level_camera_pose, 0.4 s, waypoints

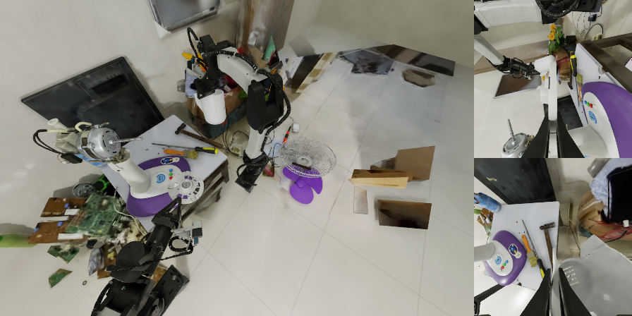R -168 455 584, -56 82 15, 58 25 78, 12. L -197 511 122, 23 16 96, -21 97 -11, 9. Camera 700, 0 87 49, 100 0 0
R458614396444582515558525578012 L451628280523516596479597489009

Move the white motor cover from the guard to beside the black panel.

R425615392439579511524505597000 L451628280523516596479597489000
